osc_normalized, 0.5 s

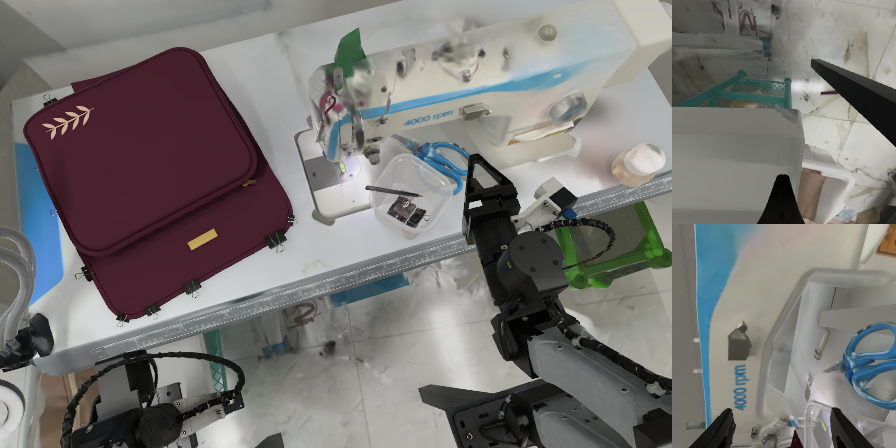R 349 -274 139, 98 -14 -15, -17 -15 -97, 67. L 148 257 -40, 3 0 -100, -100 -2 -3, 0. Camera 143 -10 751, 30 -7 -95, -29 -96 -1

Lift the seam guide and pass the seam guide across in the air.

[0.097, 0.061, 0.018, 0.086, -0.050, -0.095, -0.45, 0.000, 0.000, 0.000, 0.000, 0.000, 0.000, 1.00]
